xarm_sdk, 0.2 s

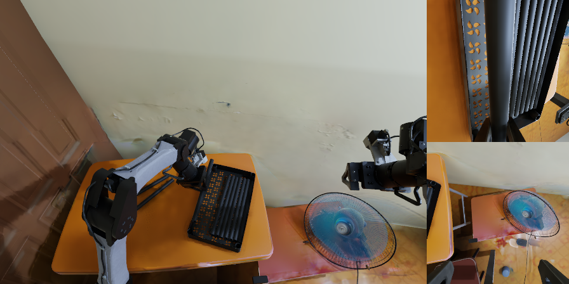R 283 -353 310, 49 -1 -87, 0 -100 1, 92. L 349 100 109, -4 -45 -89, -16 -88 45, 16. Camera -85 34 819, 68 4 -73, 6 -100 0
right.set_servo_cartesian([283.3, -353.0, 309.5, 179.5, -29.3, 0.3])
right.set_gripper_position(850)
left.set_servo_cartesian([348.6, 100.3, 108.7, 153.4, -1.9, -9.2])
left.set_gripper_position(146)

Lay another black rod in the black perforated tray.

right.set_servo_cartesian([283.1, -352.9, 309.7, 179.6, -29.3, 0.3])
left.set_servo_cartesian([346.2, 61.1, 85.9, 149.8, -0.6, -12.8])
left.set_gripper_position(0)
